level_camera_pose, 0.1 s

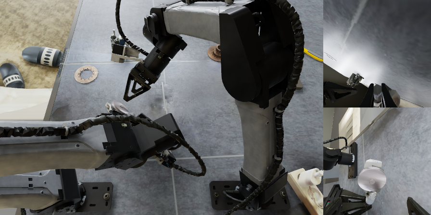R -78 442 301, -62 60 -51, 7 69 72, 93. L -54 496 217, -3 78 62, -65 46 -61, 13. Camera 554, 1 87 50, 100 -1 0
R480611325438560449507569572093 L486624304497578562435546439013

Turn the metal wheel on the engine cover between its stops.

R480611324438559448508571570093 L488622305498577564436548440000
